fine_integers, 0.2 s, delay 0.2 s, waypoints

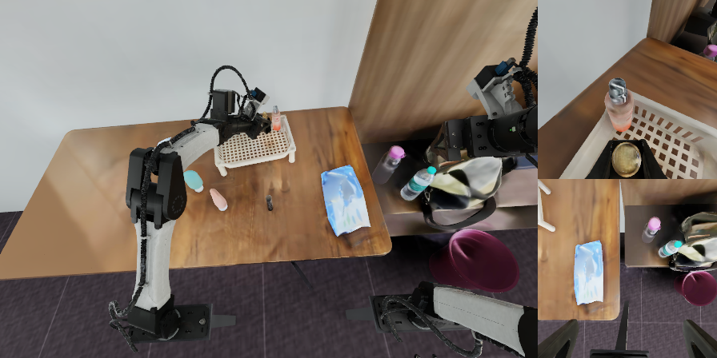R 272 -352 321, 48 1 -88, 0 -100 -1, 94. L 585 34 113, 50 -70 -50, -81 -59 1, 22. Camera 0 1 700, 51 5 -86, -4 -100 -8
27208,-35152,32131,-30353,62,-7730,9400,58509,3425,11293,21250,-10728,12183,2190

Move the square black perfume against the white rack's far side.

27208,-35149,32151,-30351,57,-7739,9400,61146,4324,8493,21801,-10121,12616,1188
